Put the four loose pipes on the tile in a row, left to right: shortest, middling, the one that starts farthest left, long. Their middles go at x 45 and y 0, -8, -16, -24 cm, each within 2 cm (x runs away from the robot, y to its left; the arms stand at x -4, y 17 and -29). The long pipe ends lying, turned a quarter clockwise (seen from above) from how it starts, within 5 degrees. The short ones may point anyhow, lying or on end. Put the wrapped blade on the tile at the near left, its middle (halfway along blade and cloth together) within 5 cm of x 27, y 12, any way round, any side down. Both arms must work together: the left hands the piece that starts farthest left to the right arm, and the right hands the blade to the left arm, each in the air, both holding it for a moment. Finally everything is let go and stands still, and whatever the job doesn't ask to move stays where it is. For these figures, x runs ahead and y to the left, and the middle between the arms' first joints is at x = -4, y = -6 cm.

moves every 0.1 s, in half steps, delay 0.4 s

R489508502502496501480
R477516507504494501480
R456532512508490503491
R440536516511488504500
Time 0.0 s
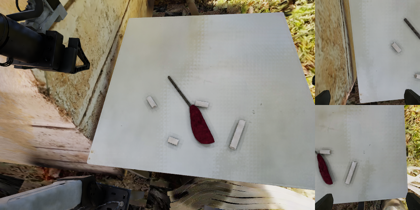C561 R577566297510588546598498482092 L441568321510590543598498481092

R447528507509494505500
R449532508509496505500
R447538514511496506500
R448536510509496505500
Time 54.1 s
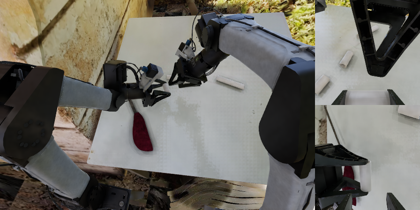C561 R503616337438578501577561519044 L498622338591534524526499403049

hold
R483522501
R465546499
R465554492
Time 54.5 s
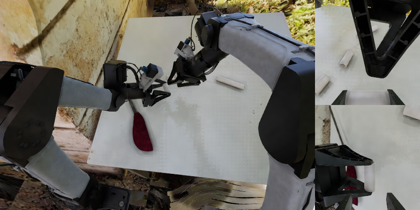C561 R502615337437578500576562520044 L498622338591534524526499403049

R475564479487504496500
R484562486487508496500
R495552490489508496500
R502542488487508496500
R508534488489506494500
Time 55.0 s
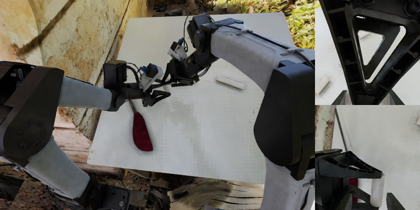C561 R496618338435576503574562526044 L498622338591534524526499403049

R508530490491506495500
R508530490491506495500
R508530490491506495500
R507524492493504496460
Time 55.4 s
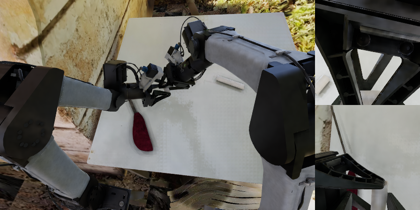C561 R494621338435576503574562524044 L498622338591534524526499403049

R505516497495502496460
R501508498496500499481
R499504497498500499484
R499504497498500499484
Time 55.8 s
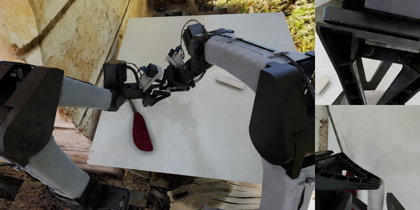C561 R495624337437578502576561521020 L498622338591534524526499403049

R499504497498500499484
R499504497
R499504497
R499504497 L500502500500500500532
R499504497 L500500500500500500532
R499502497 L500500500500500500525
R502494501
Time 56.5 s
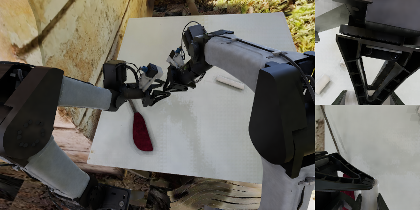C561 R495624337437578502576561520017 L498622338591534524526499403049

R505490504
R505490504
R514482503 L477494494
R520472503 L456486487
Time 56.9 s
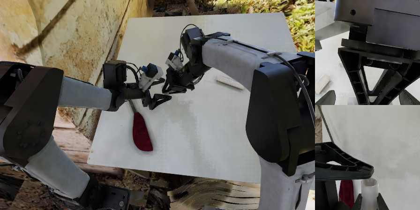C561 R494626336437578500577561519017 L498622338591534524526499403080

R534466512503514492490 L446468480499500510500
R550460527504528487490 L450456473499504521500
R566456541504538480490 L463440477505508529500
R578450545506544477490 L470426494516508535500
R584450552506548475490 L476440502518506535500
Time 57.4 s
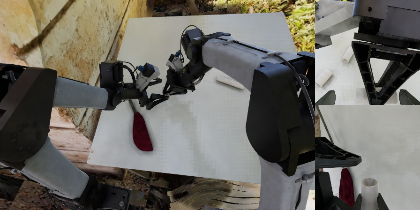C561 R496627335439579498578561516017 L492622336589538524528493404080

R584448558509548473490 L479458506516504535500
R585448562510548472490 L485484508511502525500
R584450564511548472490 L491496508508502513500
R586458563511550472490 L499500504506502506500
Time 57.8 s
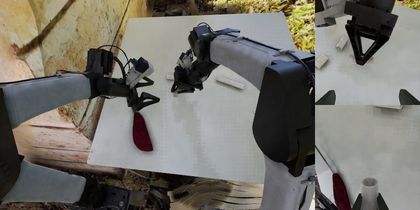C561 R506627338449586504586551498017 L487611331583553518526492404080

R590470560508550471490
R590480558506550470490
R591492560504550470490 L503498499
R590522553499550470490 L504496499
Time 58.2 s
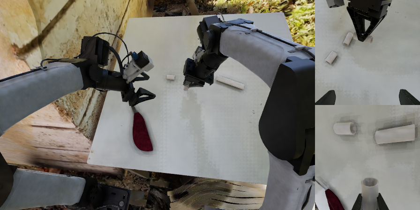C561 R518625345464592513590538478017 L484610332577560520527498404080

R583538547499546472490 L504496499
R569536538501538477490 L504496499
R554530535504532482490
R541522535507526485490
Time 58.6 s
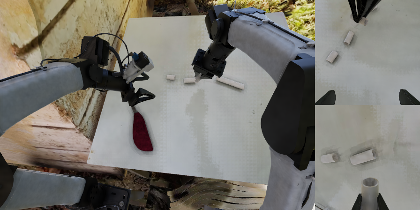C561 R530624351481596519587526457017 L484610332577561521527499404080

R532522530506522487490
R529520527506518487490
R526516523506514489490
R523516520503512491490
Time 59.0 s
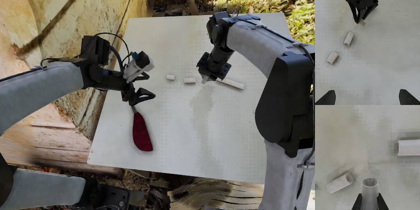C561 R537632354493598518581516444017 L485609332577561521526500403080

R520514517503510491490
R517514518504508493490
R514510520506506494490
R513512517506504496490
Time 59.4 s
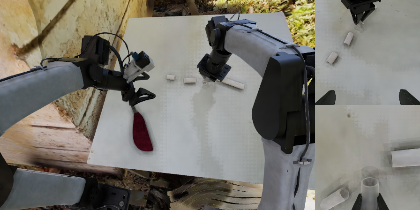C561 R539635355498598519578513439017 L485609332577561520526500403080

R513514513504504495490
R512514508
R513514504
R511512504
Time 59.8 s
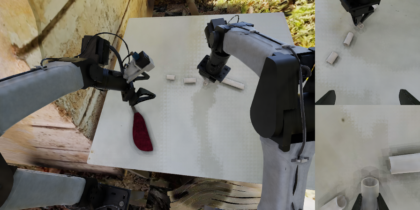C561 R539637356499598520577513437017 L485609332577561520526500403080

R511512504
R509510503
R508506501
R506502502
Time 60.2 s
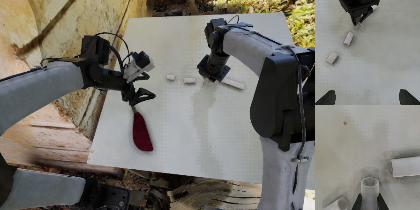C561 R540637357500598521577513437017 L485609332577561520526500403080

R504498501
R504498501
hold
hold
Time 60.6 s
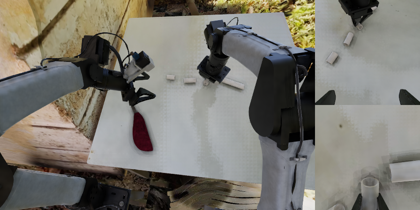C561 R540639357502598520576512437017 L485609332577561520526500403080

R500500500499500502528
R497498501500500500528
R497498501500500500520
hold
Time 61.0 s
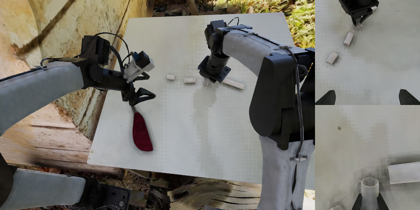C561 R541639357502598521576512436017 L485609332577561520526500403080

hold
hold
R501464498
R506430494
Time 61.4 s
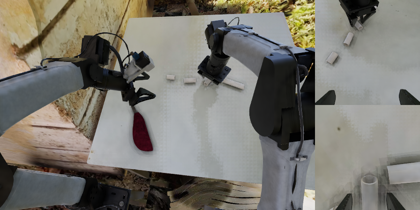C561 R541639357502598521576512436044 L485609332577561520526500403080

R504400499507496498500
R504378508516492497500
R495372496521486488500
R487362489527478482500
R480362478529474476500
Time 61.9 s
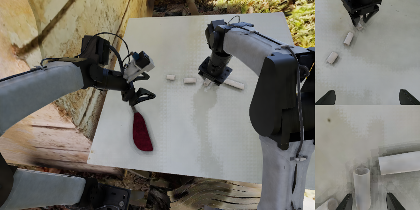C561 R542636354503599514576507435044 L485609332577561520526500403080

R469380462523470474500
R474410466517470474500
R484430473517474474500
R497448484513482481500
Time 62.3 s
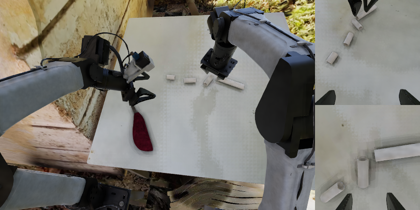C561 R541622352508597522580507440044 L485609332577561520526500403080

R501456490510488489500
R502460494508492494500
R499462496509492497500
R497462495509494497500
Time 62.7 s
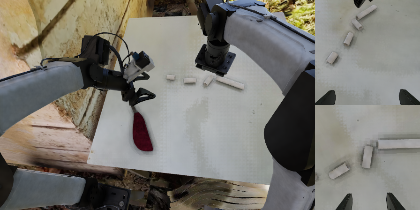C561 R537614348516595528587500451044 L485609332577561520526500403080

R497460495509494499500
R497464497509494499500
R496476499506496500500
R496494499
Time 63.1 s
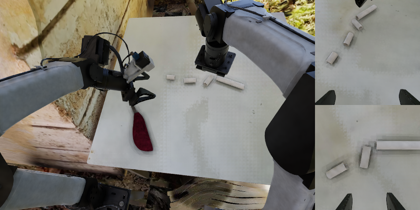C561 R538614347517594529588499452044 L485609332577561520526500403080

R498506499
R498508499
R499506502
R500504500
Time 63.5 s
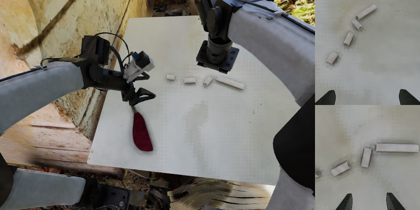C561 R538608347517593533589501454044 L485609332577561520526500403080

hold
hold
hold
hold
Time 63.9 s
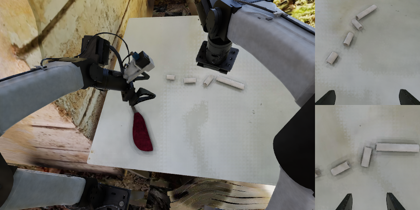C561 R538609347517593533589500454044 L485609332577561520526500403080

hold
hold
hold
hold
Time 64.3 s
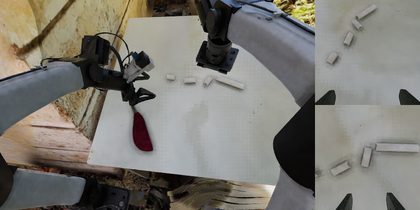C561 R538609347517593533589500454044 L485609332577561520526500403080

hold
hold
hold
hold
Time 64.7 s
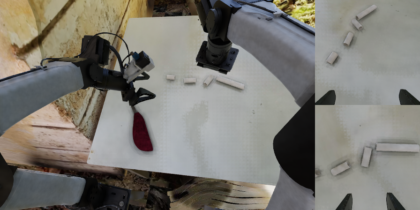C561 R538609347517593533589500454044 L485609332577561520526500403080

hold
hold
hold
hold
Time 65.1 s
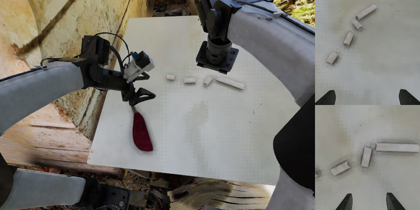C561 R538609347517593533589500454044 L485609332577561520526500403080

done
